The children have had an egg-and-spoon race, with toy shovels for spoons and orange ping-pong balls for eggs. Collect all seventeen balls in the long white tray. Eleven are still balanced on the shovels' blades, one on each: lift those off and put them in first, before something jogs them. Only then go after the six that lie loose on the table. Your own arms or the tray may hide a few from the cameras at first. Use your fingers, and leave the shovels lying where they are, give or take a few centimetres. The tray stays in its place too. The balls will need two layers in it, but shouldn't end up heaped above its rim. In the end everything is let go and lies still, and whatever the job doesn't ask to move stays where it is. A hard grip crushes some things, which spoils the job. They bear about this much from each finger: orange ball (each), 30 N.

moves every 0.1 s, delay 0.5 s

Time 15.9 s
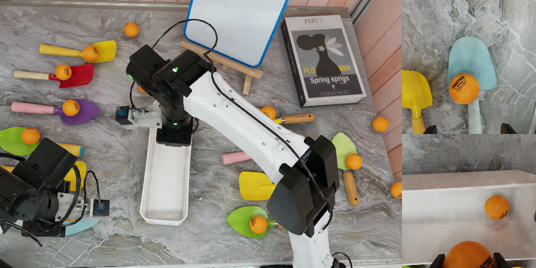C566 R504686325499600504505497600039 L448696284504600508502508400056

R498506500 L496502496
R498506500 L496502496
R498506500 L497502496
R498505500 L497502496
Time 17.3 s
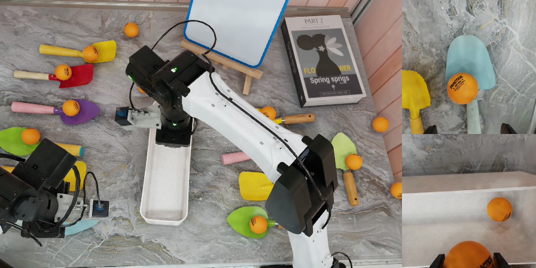C566 R504687324499600502506498600039 L448696284504600508501508400056

R499512503 L498512501
R499523506 L499523504
R498536508 L501531507
R497543510 L503533510
R495540510 L505527511
R494535511503500502500 L506521511503500498500
R494523511503500502500 L505513510503501498495
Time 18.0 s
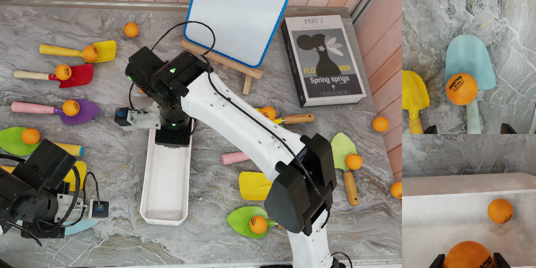C566 R503689324499600501506499600039 L447697283504600508501508400056

R495515509503499502500 L504509507502501498495
R497509508503499502511 L502505504501500499493
R500507505502499501511 L501503501500500499493
R501505504501500500508 L500502499500500499493
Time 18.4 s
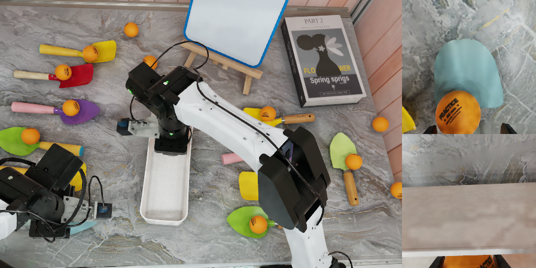C566 R503702324501600499506501600039 L447708284502600505501505400056

R502502503 L499502498500500500493
R503491501 L499502498499500500493
R505480500 L499502498499500500493
R508460498 L498490495
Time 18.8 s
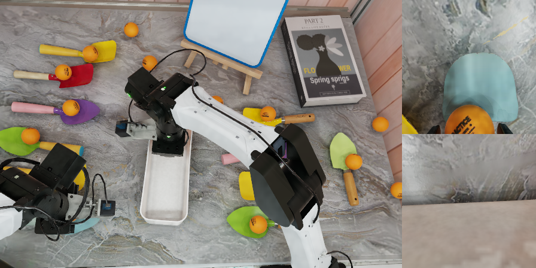C566 R501707326499600501506499600048 L448710287503600508501508400047

R510441497 L496479492
R523428494 L499458490
R536420490502499500500 L503441488499501500507
R558431487 L521437490497502501500
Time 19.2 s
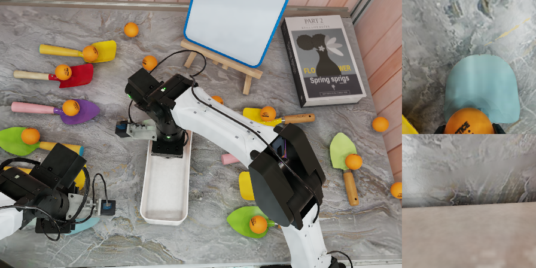C566 R501707326499600501506499600049 L448710287504600508501508400039

R571444487502498499500 L536443489494502503500
R580469487502497498505 L550460493491501506500
R581488488502495498500 L556472499491498507500
R577502491503494498500 L560483505492497507500
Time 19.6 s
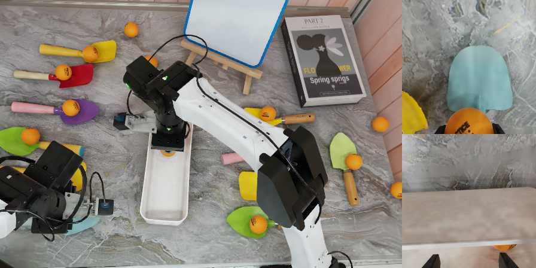C566 R504693326498600502507499600049 L449700287505599510501510401039

R572506497506493499500 L563486509494496505500
R568509502508492500500 L561490511495497504500
R568511504509491501500 L558493509496497504500
R561516506509491500505 L545500506496498504500
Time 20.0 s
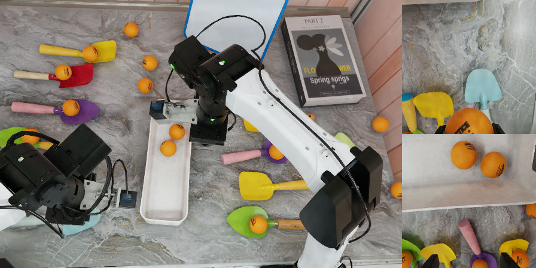C566 R524681324499600502509498600052 L464685288505600507493508401039

R554521507508491500505 L534506502496498503500
R534524510508491500500 L516510498496498503500
R520525511507491500500 L506510495497498502500
R507518512507492500500 L502506494
